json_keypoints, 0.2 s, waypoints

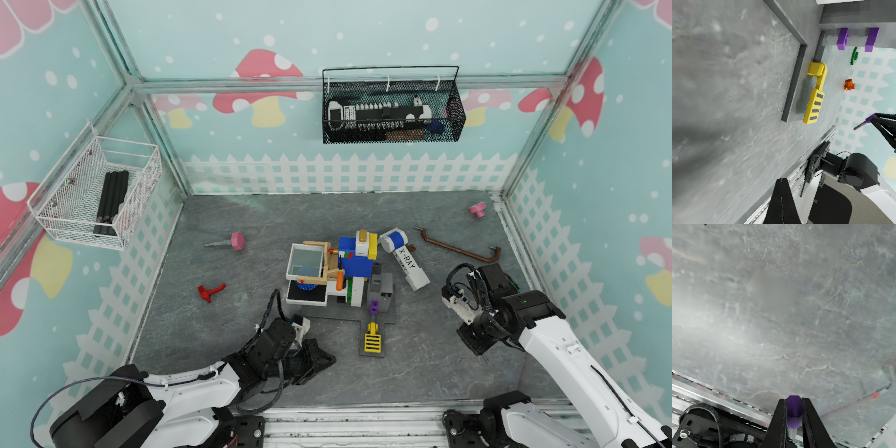R 176 -269 123, 20 -1 -98, 55 -83 13, 13. L 145 55 54, 22 -81 -55, 18 -52 83, 0. Camera -121 48 892, 63 -1 -77, -1 -100 0
{"right": {"points": [151.0, -267.6, 240.0, 166.5, -255.5, 120.5, 184.6, -282.8, 124.6]}, "left": {"points": [118.4, 151.9, 119.9, 146.5, 50.1, 62.1, 142.9, 60.5, 45.4]}}

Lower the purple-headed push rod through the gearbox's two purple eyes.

{"right": {"points": [155.4, -234.8, 248.9, 194.9, -224.2, 135.6, 203.2, -242.2, 138.6]}, "left": {"points": [118.4, 152.0, 119.8, 146.4, 50.2, 61.9, 142.8, 60.6, 45.2]}}
